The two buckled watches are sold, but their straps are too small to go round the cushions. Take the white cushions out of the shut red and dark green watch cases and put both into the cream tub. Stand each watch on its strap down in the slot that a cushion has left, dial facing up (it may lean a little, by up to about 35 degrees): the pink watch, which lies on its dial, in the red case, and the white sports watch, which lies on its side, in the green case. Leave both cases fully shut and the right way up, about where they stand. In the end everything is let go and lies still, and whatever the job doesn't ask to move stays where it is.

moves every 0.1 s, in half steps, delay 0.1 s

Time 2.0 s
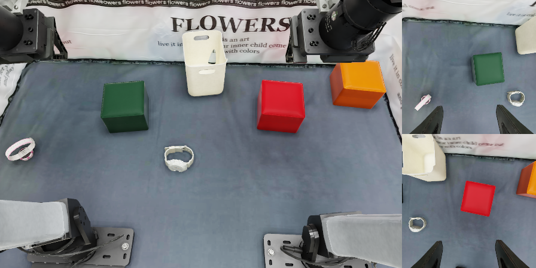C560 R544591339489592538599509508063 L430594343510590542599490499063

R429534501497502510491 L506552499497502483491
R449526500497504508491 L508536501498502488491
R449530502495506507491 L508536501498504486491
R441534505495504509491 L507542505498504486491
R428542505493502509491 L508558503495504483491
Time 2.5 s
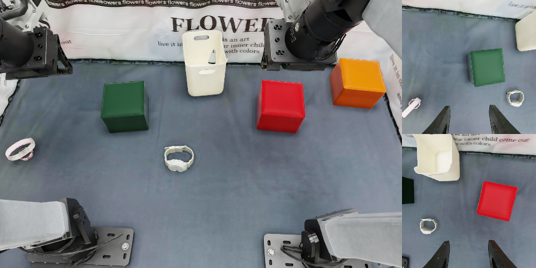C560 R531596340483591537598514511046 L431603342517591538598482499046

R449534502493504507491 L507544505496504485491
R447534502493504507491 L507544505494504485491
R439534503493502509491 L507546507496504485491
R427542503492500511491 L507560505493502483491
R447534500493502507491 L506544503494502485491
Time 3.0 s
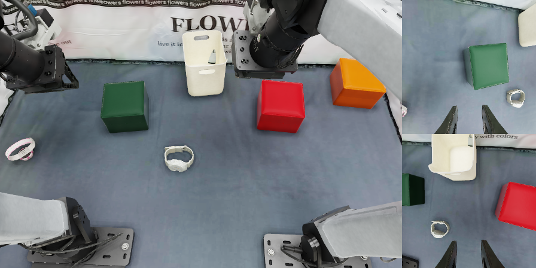C560 R518603341478592533597519513029 L432615342525591533597474498029

R446534498491502509491 L506542503496502485491
R435534502492500511491 L505544505498502486491
R421542502490498511491 L508556503495504483491
R442536495491498509492 L508542503496502487492
R442534495491500509494 L508538503498502488494
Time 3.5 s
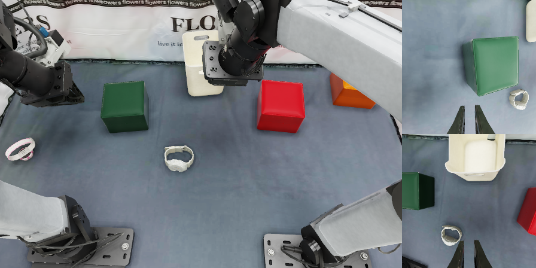C560 R506611343474592530596523514012 L433626342532591527594467499012

R434534498492500511500 L507536505500502490495
R419542500490496513500 L508546503498502488500
R440534495489498508500 L506536501498502490500
R442532495490498511500 L506528501499500492500
R431528502492498513500 L505522505503500494500
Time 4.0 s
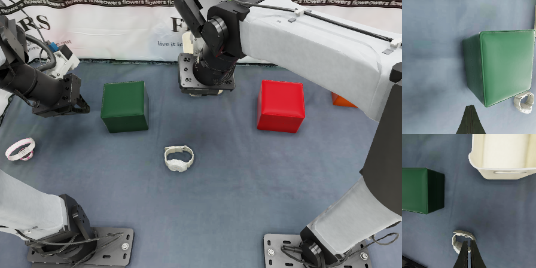C560 R494619343469592525595528516005 L434634342536590524593463499002

R417534501492496513500 L505526505501500494500
R436526498490498511500 L506522503499500494500
R433518504494498513500 L506516503501500494500
R427510511498498516500 L508510503
R424516509498498514500 L508510503
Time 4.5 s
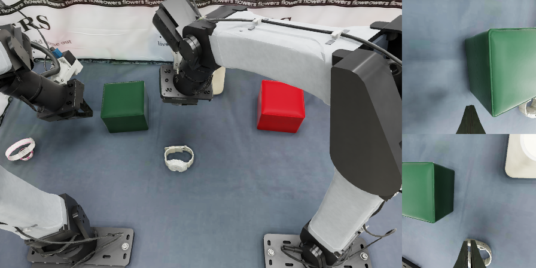C560 R483627344465591520593532517005 L434638342536590524593463499002

R439514503496498512500 L506508503
R453512503497500510500 L506504503
R461508506498500510500 L506502503
R463508506499500508500 L505502505
R467508503499500508500 L505500505
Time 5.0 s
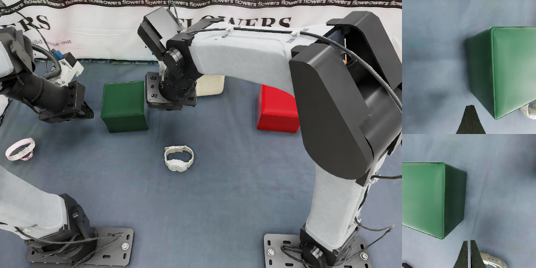C560 R475634344461591517592536517005 L434639342536590524593463499002

R469506503499500508500 L505502505
R471502502501498508500 L506500503
R478506501
R480510497
R484516496
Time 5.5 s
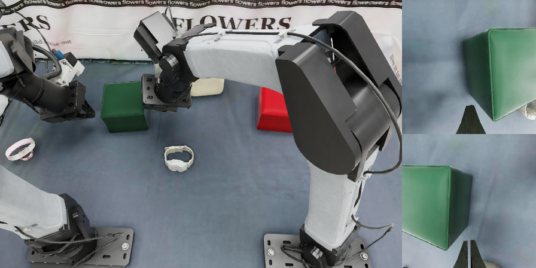C560 R472636346459589518591538518005 L435639342538589525592461499002

R487518492
R491516491
R492512489
R491510491
R491510491
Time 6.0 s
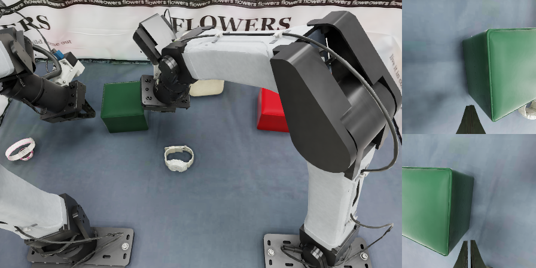C560 R471637346458589519590538518005 L435639342539589525592461498002

R493508491
R495508491
R497504493
R498502498
hold
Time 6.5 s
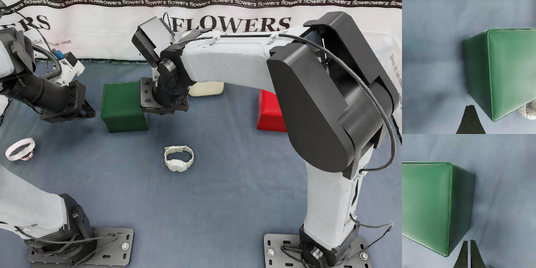C560 R470638345458589517590539518005 L435639342539589525592461499002

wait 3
R488500498 L512504500
R475502494 L526508500
R468498495 L540506500
R467492503 L548498501
R472480514 L534492503
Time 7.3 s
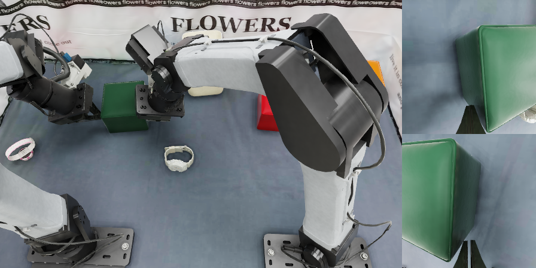C560 R468641342459590514591538518005 L439641343539589524592461499001

R473476516506502503500 L528490500
R472464514505500505500 L526478500
R471454516507498507500 L526468502501502492500
R471438520507498507500 L525452508503504492500
R470422524509498509500 L524434516505504493500
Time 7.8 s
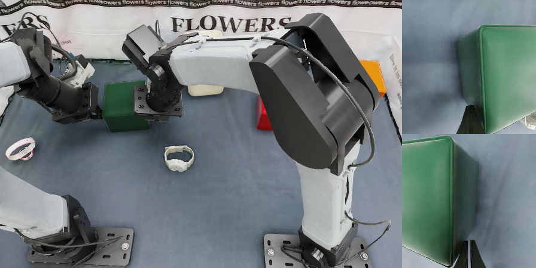C560 R468641342463592514592535515005 L440641343534591524593464503001

R467410531510498514500 L520422527509504493500
R466408535510496514500 L519416535511506494500
R467408542510496514500 L522416540513506492500
R469414544508496513500 L524420544514506490500
R472426540508496513500 L526430540512506490505
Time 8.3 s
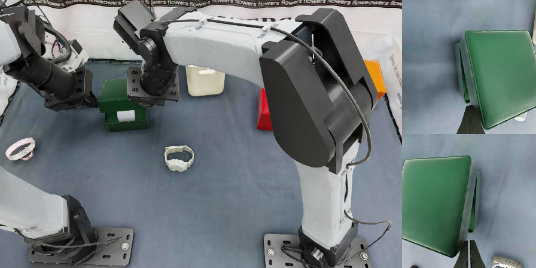C560 R467631346464592515593534515005 L438632346532592523594466504001

R474436536506494513500 L526438538508508489505
R494450527506494513500 L502454525506508489500
R511460520506494513500 L477464515508508489500
R528442514504494511500 L462446508510508489500
R547420511505494507500 L450422510511506494500
